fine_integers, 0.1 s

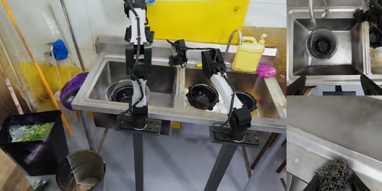R 602 95 269, 66 29 -69, 41 -91 0, 45. L 283 270 569, 49 -2 -87, -2 -100 1, 92. Camera -698 103 1085, 74 12 -66, 15 -99 0
60163,9512,26854,-26844,-5685,-11576,4535,28251,26961,56866,30307,-306,7854,9180

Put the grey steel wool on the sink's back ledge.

60166,9513,26852,-26843,-5685,-11575,3144,28255,26960,56874,30305,-307,7860,9180
